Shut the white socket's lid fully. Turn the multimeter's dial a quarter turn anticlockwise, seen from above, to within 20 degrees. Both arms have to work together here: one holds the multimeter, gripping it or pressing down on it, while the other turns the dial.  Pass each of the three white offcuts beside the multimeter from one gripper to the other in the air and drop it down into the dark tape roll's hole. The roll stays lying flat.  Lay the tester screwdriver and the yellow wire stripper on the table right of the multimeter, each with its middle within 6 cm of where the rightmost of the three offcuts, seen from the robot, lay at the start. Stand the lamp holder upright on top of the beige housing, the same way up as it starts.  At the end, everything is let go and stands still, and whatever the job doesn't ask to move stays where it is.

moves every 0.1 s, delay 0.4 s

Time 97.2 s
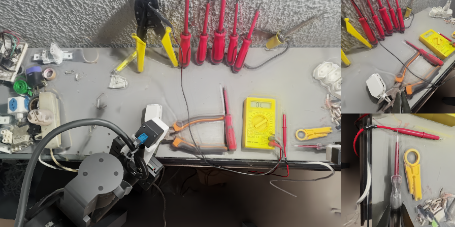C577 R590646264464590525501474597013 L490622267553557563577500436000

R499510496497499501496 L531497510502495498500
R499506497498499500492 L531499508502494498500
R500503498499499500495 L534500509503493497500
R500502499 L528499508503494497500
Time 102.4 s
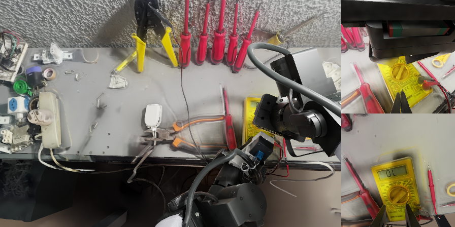C577 R546637279497599517594509466025 L539638268551541575583499444000

hold
hold
hold
hold
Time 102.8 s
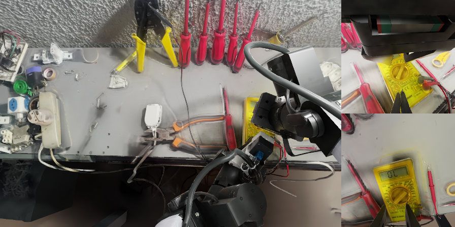C577 R546636279499598518593508465025 L539638268551541575583499444000

hold
R499501499498507502500 L500505496499500501500
R499503498496514503500 L501512491498500503500
R499504498495521504500 L500515492498500503500
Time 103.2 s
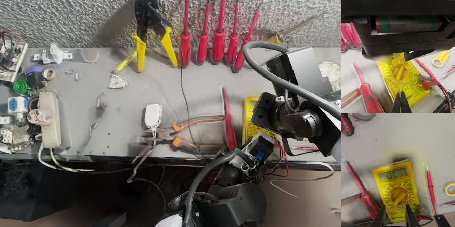C577 R546636280500598519593507465025 L539638268551541575583499444000

R499505498495524504500 L500517494
R498505499495525505500 L497520498498499503500
R498504499495526505500 L496524499498499504500
R497504498495526506500 L495524499498499504500
R497504498494526506500 L495524498498499504500
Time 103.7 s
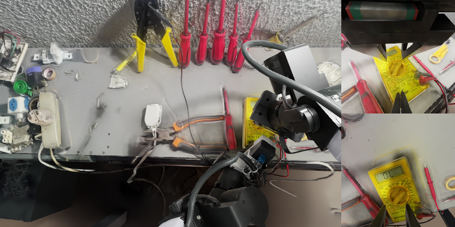C577 R546637279501599514588506453025 L540639266551543574582500443000

R497505498494527506500 L496520499498499503500
R497505498494527507500 L496519499498499503500
R498508497495520505500 L496518499498499503500
R498509497496512504500 L496518499498499503500
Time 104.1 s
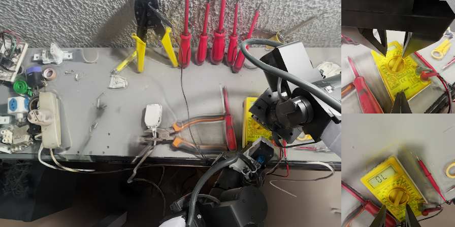C577 R546638279503600508574504433025 L540643266550545574582501443000

R500510498496507503500 L496519499498499503500
R500510498496504502500 L496518499498499503500
R500508498497503502500 L496518498498499503500
R501507498497502502500 L495518498498499503500
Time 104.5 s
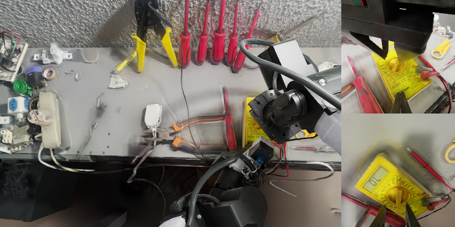C577 R545640278501600503557502418025 L540643266550545574582501443000

R501507497497502502500 L494518497498500503500
R501507498497501502500 L494517497498500503500
R501505498498501502500 L493517497497500504500
R500502498498501503500 L493517497497500504500
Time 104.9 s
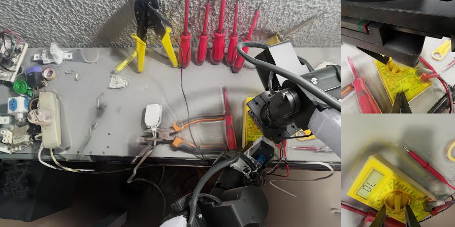C577 R545643277502600500554499416025 L540643266550544575583501444000

R500501499499501503500 L494517497497500504500
R500501499499501503500 L494515497498500503500
R501501499499501503494 L494515497498501504500
R501501499499501502494 L494516497498501504500
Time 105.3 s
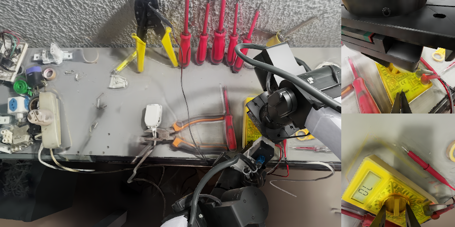C577 R546645277502600499554498416025 L540643266550543575583501445000

R501501499499501501488 L494516497498501504500
R501501499499500501489 L494516497498501504500
R500501499499500500491 L494516497498501504500
R501501499500500500494 L494516497497501504500
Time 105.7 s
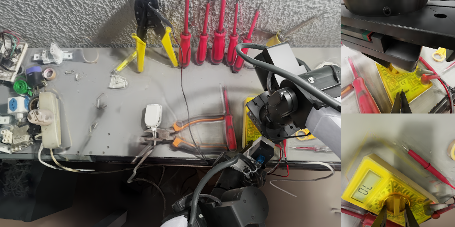C577 R545645277501600498554498416021 L540643266550543575583500445000

R501501499500500500495 L493516497497501504500
R501501499500500500495 L494515497498501504500
R501501498499500499495 L494515497498501504500
R501501498499490499504 L494515497498501504500
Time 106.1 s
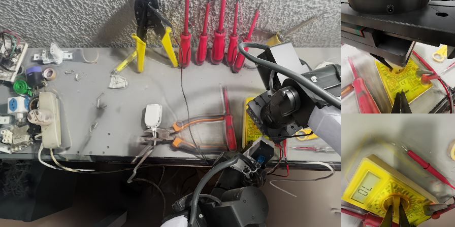C577 R545644277500600498553498415007 L540643266550543575583500445000

R501501499500480500500 L494516497498501504500
R500501499500465500500 L494516497498501504500
R500501499500455500500 L494516497497501504500
R500501499500446499500 L494516497497501504500
R500501499500440500500 L494515497498501504500
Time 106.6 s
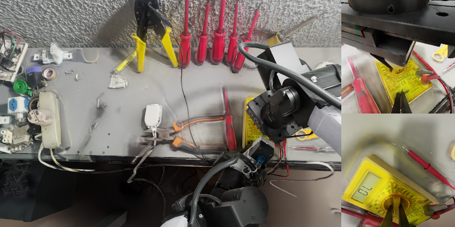C577 R545645277500600498556498417007 L540643266550543575583500445000

R500501499500436500500 L494515497498501504500
R499501500500434500500 L494515497498501504500
R499501499500434500500 L494515497498501504500
R499501500500435500500 L494515497498501504500
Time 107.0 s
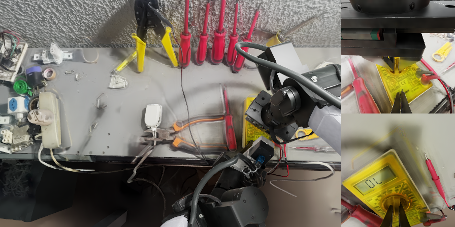C577 R546645277500600498584498446007 L540643266550543575583500445000

R498501500499441500500 L494516497497501504500
R498501500499446500500 L494516497497501504500
R497501501500463501500 L494515497498501504500
R496501501500477501500 L494515497498501504500
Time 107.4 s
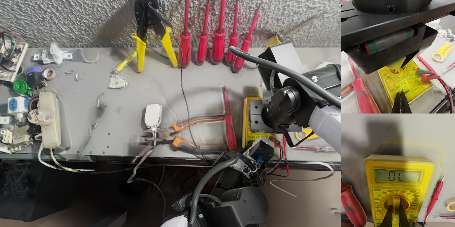C577 R546644276502600498600498497007 L540643266550543575583500445000

R496501500500487501500 L494515497498501504500
R496501500499493501500 L494515497498501504500
R496501500499496501500 L494515497497501504500
R496501500500497501500 L494516497497501504500
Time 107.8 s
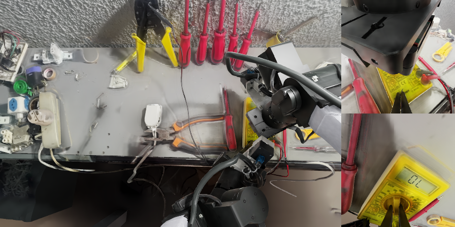C577 R547645277502600499587499549007 L540643266550543575583500445000

R496500500 L494515497498501504500
R496501500 L494515497498501504500
R497501500 L494515497498501504500
R498500501 L494515497498501504500
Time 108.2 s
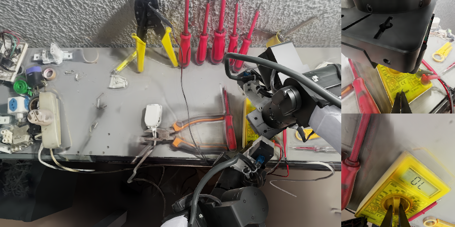C577 R547645277503600499584499555007 L540643266550543575583500445000

R498500500 L494515497498501504500
R498500501 L494516497497501504500
L494516497497501504500
L494515497498501504500
